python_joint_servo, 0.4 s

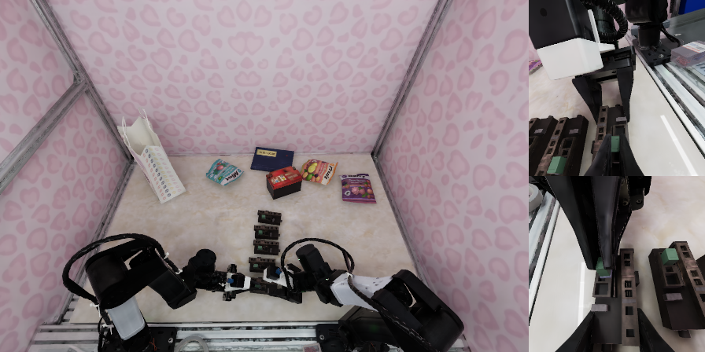R joints 35 73 11 12 -37 -36, 142 -83 17, 7 78 -62, 100 -10 -1, 41. L joints -50 103 16 63 41 30, 136 -26 49, -5 -95 -31, -97 12 -22, 10. Camera -121 -61 880, 65 0 -76, -1 -100 -1
right.servo_j([0.604, 1.274, 0.185, 0.209, -0.647, -0.628])
right.gripper.move(0.041)
left.servo_j([-0.865, 1.802, 0.285, 1.102, 0.712, 0.531])
left.gripper.move(0.010)

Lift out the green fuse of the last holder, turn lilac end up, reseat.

right.servo_j([0.603, 1.283, 0.163, 0.129, -0.604, -0.631])
right.gripper.move(0.000)
left.servo_j([-0.851, 1.721, 0.247, 0.870, 0.714, 0.537])
left.gripper.move(0.000)
